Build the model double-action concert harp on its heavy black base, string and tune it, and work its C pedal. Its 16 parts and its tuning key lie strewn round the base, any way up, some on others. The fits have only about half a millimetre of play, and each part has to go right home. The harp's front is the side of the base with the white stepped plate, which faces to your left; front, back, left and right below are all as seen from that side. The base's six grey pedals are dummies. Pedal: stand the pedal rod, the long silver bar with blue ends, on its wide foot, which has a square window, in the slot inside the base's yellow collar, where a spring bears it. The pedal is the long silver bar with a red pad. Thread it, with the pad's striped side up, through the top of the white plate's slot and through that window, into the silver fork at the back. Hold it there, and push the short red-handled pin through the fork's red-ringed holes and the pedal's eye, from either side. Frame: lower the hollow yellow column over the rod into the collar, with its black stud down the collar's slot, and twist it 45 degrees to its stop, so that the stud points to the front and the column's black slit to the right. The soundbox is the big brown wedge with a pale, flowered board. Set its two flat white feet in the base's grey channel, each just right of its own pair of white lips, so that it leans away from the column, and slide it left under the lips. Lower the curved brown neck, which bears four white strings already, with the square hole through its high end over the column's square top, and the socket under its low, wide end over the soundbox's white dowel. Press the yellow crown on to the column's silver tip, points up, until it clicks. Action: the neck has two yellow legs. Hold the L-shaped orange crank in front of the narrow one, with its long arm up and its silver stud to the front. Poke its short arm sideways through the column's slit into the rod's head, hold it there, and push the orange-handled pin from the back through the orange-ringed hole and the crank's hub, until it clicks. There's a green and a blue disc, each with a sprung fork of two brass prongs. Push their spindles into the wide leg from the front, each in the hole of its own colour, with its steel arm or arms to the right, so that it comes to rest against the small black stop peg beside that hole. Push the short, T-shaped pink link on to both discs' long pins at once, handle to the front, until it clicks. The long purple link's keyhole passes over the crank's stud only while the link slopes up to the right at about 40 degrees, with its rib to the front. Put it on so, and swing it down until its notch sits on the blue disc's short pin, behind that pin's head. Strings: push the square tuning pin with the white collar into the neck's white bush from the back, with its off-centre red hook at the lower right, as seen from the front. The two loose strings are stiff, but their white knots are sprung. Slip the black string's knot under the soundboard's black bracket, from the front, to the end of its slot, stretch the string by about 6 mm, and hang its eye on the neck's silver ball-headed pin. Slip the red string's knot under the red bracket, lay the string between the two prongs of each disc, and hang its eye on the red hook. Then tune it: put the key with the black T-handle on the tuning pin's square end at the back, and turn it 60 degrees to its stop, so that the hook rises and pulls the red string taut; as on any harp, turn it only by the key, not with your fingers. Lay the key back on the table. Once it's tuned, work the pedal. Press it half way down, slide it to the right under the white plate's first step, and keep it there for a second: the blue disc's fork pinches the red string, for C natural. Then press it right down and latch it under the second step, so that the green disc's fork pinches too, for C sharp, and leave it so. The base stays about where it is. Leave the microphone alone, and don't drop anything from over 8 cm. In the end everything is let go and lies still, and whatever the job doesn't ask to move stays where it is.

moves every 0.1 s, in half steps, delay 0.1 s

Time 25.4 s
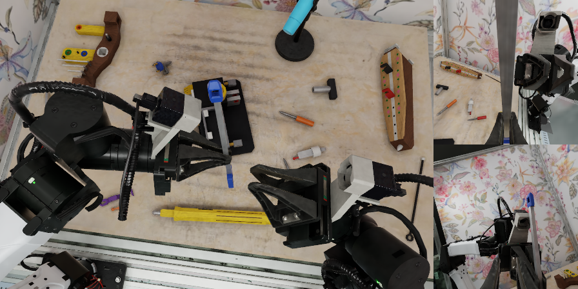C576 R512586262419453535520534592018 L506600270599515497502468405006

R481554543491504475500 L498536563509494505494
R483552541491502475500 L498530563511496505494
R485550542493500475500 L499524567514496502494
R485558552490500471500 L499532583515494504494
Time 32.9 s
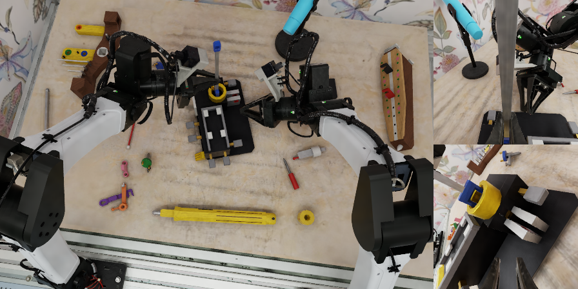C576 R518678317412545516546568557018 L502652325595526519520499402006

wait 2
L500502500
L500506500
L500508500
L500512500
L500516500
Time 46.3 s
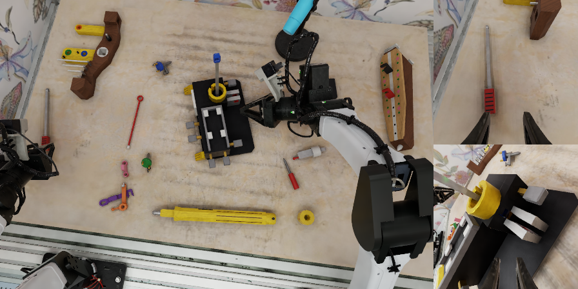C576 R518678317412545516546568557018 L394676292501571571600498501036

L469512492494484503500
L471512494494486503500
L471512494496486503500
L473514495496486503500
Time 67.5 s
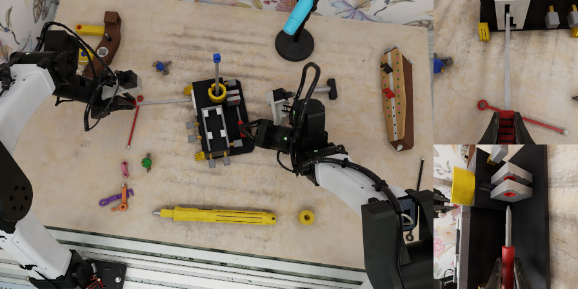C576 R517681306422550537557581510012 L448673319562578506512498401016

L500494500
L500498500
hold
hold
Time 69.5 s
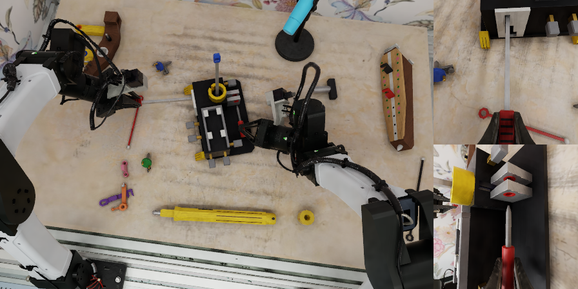C576 R517681306422550537557581510012 L452672320562578507512499401016

hold
L506500503
L515500504
L525500505500500502490
L533500508501500504490
L536500509
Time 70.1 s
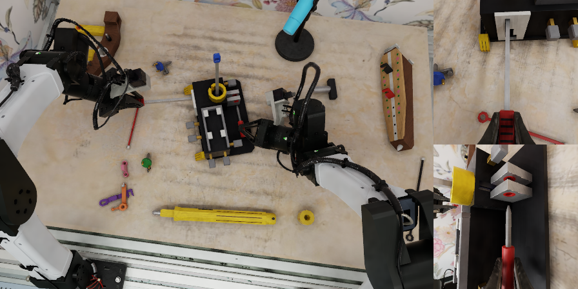C576 R517681306422550537557581510012 L454672320562578507512499401016

L536500509501502504490
L534502510499502504490
L535506507
L537510507497500504490
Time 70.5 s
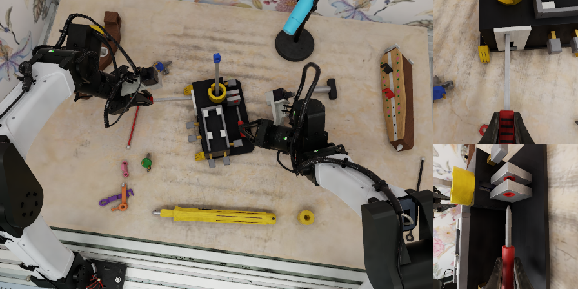C576 R517681306422550537557581510012 L460671321559580507511501401016

L538512509
L531512508
L529512508
L527512506496502499490
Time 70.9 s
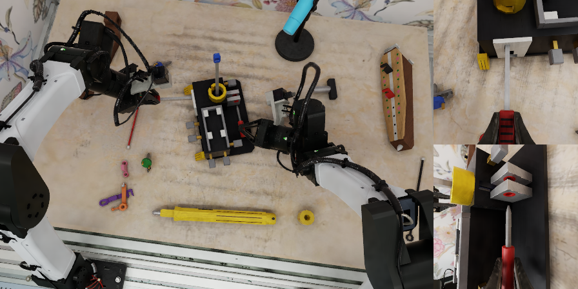C576 R517681306422550537557581510012 L464671321557582507511501401016

L529512508
L523512507
L521510505498500498490
L521510505
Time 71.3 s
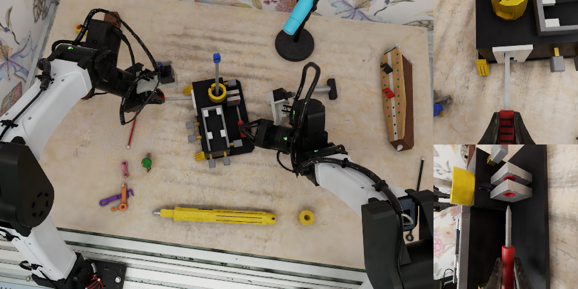C576 R517681306422550537557581510012 L467671322556582506511500401016

L527510505498500500490
L523510505
L517510506
L513510504
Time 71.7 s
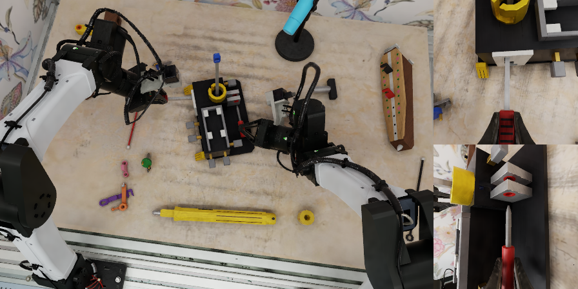C576 R517681306422550537557581510012 L469671322555583507512500401016

L511510505
L511510505
L511510505
L510510503
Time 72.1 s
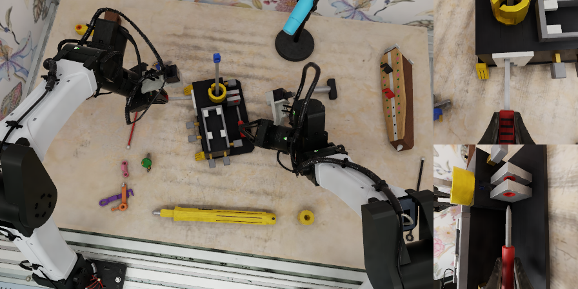C576 R517681306422550537557581510012 L469671322555583507512500401016

L504508503
L500506502
hold
hold
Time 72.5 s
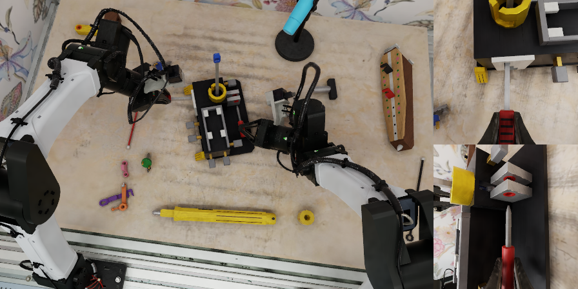C576 R517681306422550537557581510012 L470672322556583505511499401016

hold
L500500502
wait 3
L504502501
L506502501
L508502501
L512502500
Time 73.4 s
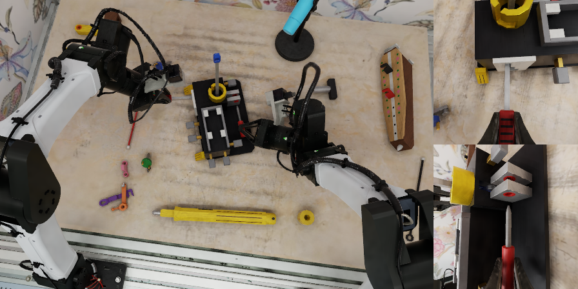C576 R517681306422550537557581510012 L471672323556582506511499401016

L516502502
L519502504
L512502502
L506502501
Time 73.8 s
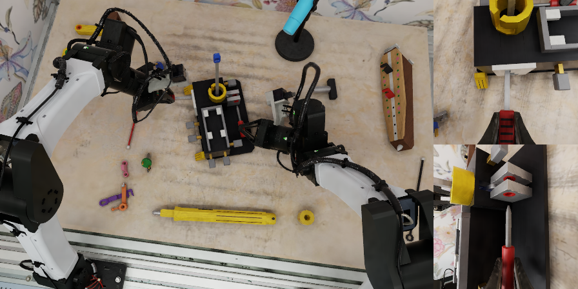C576 R517681306422550537557581510012 L473672323557582505511499401016

hold
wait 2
L506502501
L514504502
L518504502501498504490
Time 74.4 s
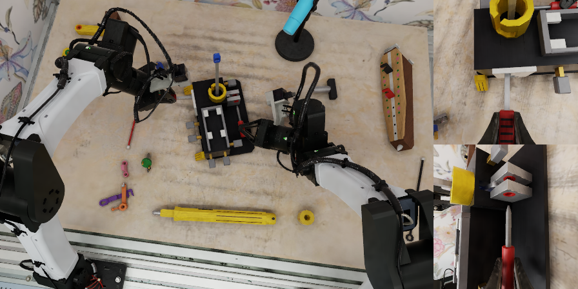C576 R517681306422550537557581510012 L474673323557582505511499401016

L519504504
L512504502
L510504503
L512504502
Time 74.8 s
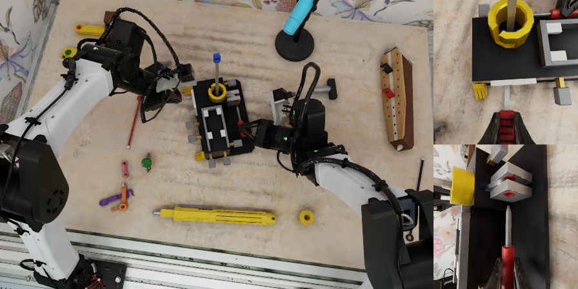C576 R517681306422550537557581510012 L477673323557582506512499401016

L511504505501498506490
L506504503
L502504502
L498502502
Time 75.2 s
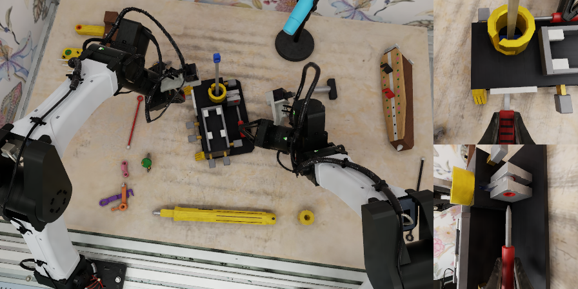C576 R517681306422550537557581510012 L479673323556583506512498401016

L496502503
L496502503
L496502503
L496502503
L496502501
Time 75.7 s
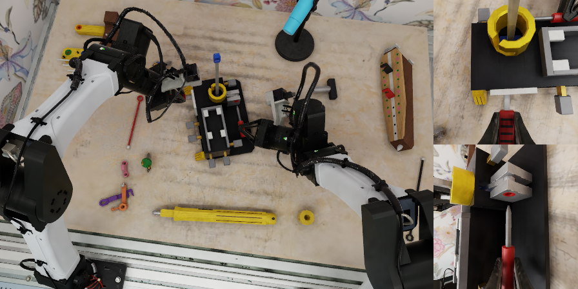C576 R517681306422550537557581510012 L480673323556583506512499401016

L494502501
L494502501
L496502501
L496502501
L496502503
L492502503
L490502503
L490500503
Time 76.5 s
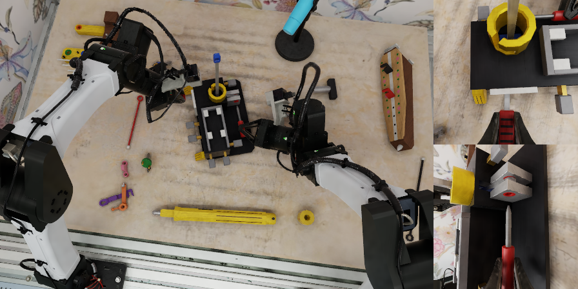C576 R517681306422550537557581510012 L479673323554584506512499401016

L494500501
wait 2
R501500504
R501500508
R501500510
R502498514
R500494516
R498490518
R498488518
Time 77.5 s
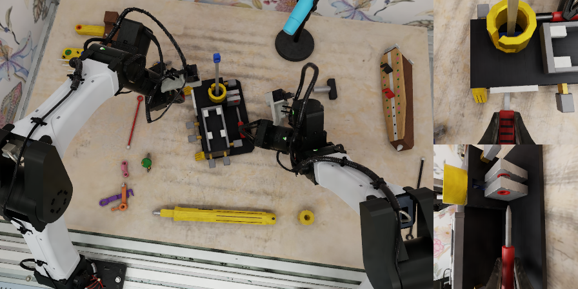C576 R517682306422551536558581509012 L479673323554584506512499401016

R498490518
R498490514
R500490512
R499490510
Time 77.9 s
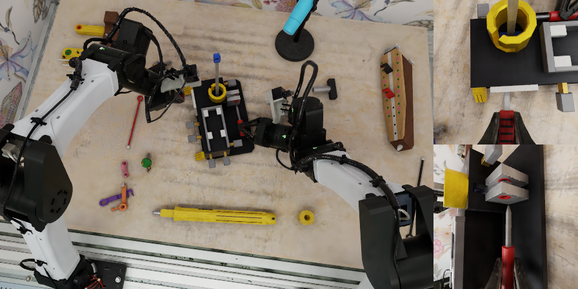C576 R517682307422551536558581509012 L479673323554584506512499401016

R499490510
R499490510
R499490510
R499494506
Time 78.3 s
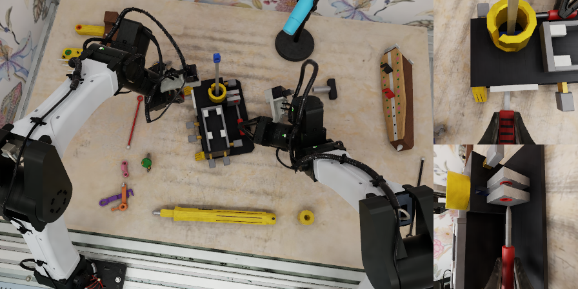C576 R517682308422551537558581510012 L479673323554584506512499401016

hold
hold
hold
hold
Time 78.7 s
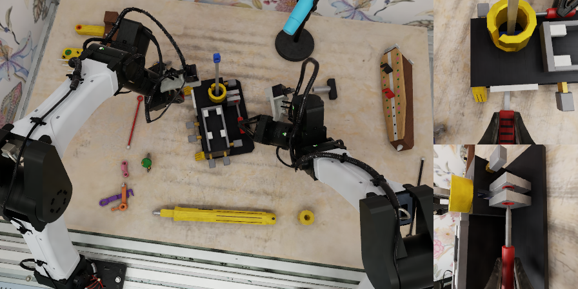C576 R517681308422551537558581510012 L479673323554584506512499401016

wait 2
R500500502
R499498504
R499498506
R499498506
R499500506
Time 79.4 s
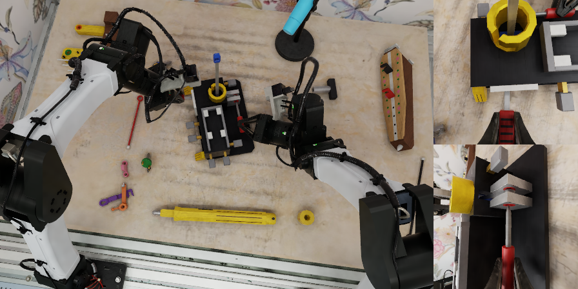C576 R517681309422550537557581511012 L479673323554584506512499401016

R499502506
R499502506
R499500506
R499500506
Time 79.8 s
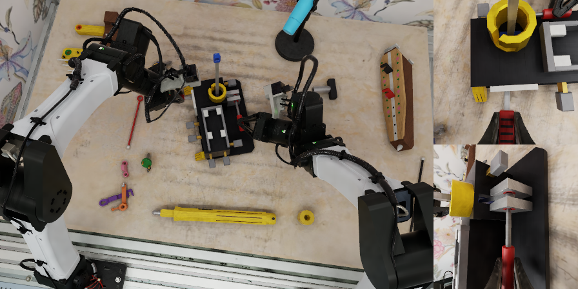C576 R516681310422550537557581511012 L479673323554584506512499401016

R499500508
R499500510
R498500512
R498498512
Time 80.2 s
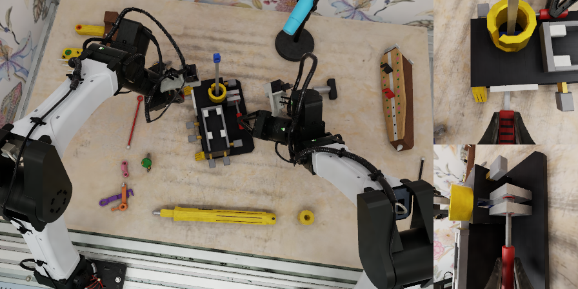C576 R516681311422550537557581511012 L479673323554584506512499401016

R499500508
hold
hold
hold
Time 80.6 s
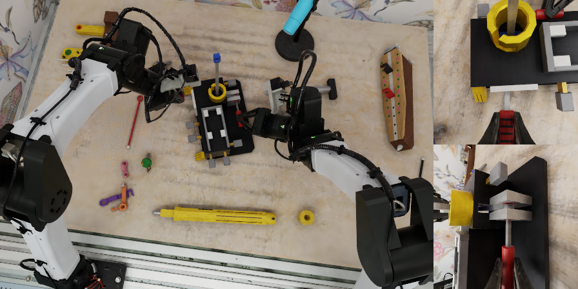C576 R516681313422550537557581510012 L479673323554584506512499401016

R499500506
R497500510
R496498517
R496498517
R497498521
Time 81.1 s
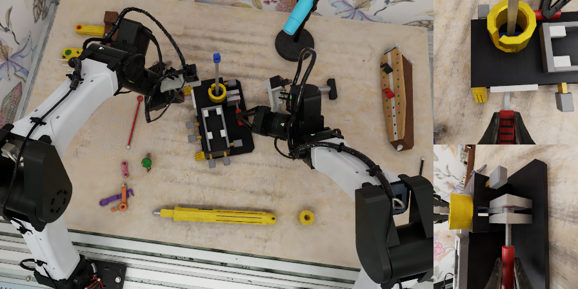C576 R516681314422550536557582510012 L479673323555584506512499401016

R496500519
R496498519
R496498519
R496498519
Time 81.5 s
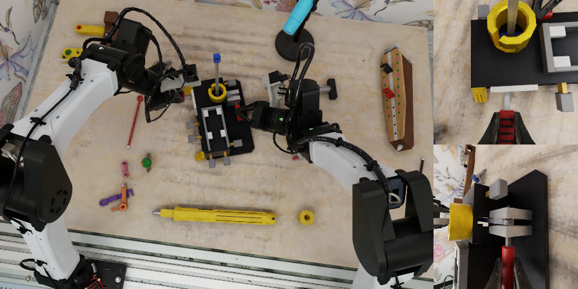C576 R515681317422550536557582510012 L479673323555584506512499401016

R496498519
R498496516504502497490
R500494516506504497490
R502494512506504499490
